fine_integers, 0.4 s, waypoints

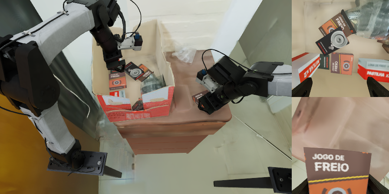R 255 -86 68, 18 22 -96, 64 -77 -5, 77. L 375 275 156, 14 -17 -98, -95 -30 -8, 92. Camera -56 113 649, 48 8 -87, 9 -100 -4
25474,-8573,6815,-28025,-9969,-3740,7692,37455,27488,15553,24637,-18265,3274,9216

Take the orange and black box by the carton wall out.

26620,-9730,4236,-28986,-10628,-5068,5472,37103,30295,6333,24751,-19261,-427,9220
